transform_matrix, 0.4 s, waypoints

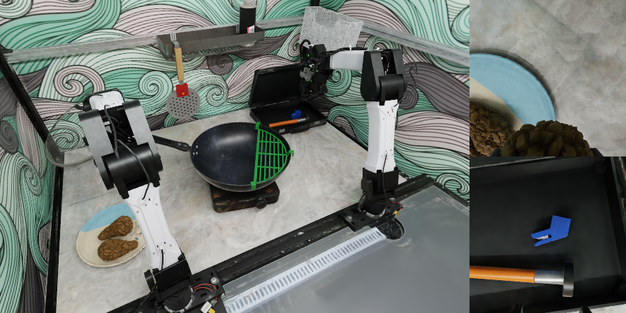R 496 -407 136, 49 -11 -86, -21 -98 1, 36. L 356 366 136, 11 20 -97, 62 -78 -9, 55. Camera -291 292 665, 70 -32 -64, -42 -91 -1
right matrix: 0.847 -0.206 0.490 0.496 -0.175 -0.979 -0.109 -0.407 0.502 0.006 -0.865 0.136; gripper: 0.036
left matrix: 0.779 0.618 0.107 0.356 0.592 -0.780 0.202 0.366 0.208 -0.094 -0.974 0.136; gripper: 0.055

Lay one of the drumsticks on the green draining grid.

right matrix: 0.847 -0.206 0.491 0.497 -0.175 -0.978 -0.109 -0.407 0.503 0.006 -0.865 0.137; gripper: 0.037
left matrix: 0.986 0.117 0.115 0.359 0.111 -0.992 0.057 0.296 0.121 -0.043 -0.992 0.166; gripper: 0.052
